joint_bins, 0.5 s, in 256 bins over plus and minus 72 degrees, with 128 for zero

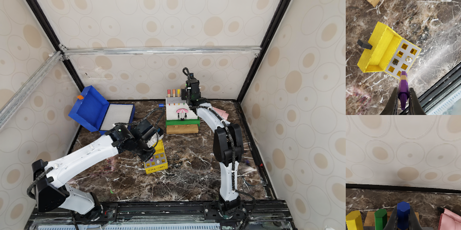R joints 18 119 103 -8 14 6, 600 -160 256, 92 4 -40, 4 -100 0, 13. L joints -51 86 82 -66 -2 -5, 212 49 210, 24 -24 -94, -72 -69 -1, 15. Camera -127 -55 897, 64 -1 -77, -1 -100 0

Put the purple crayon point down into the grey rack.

128 128 126 129 128 128 0 129 124 125 133 128 129 0
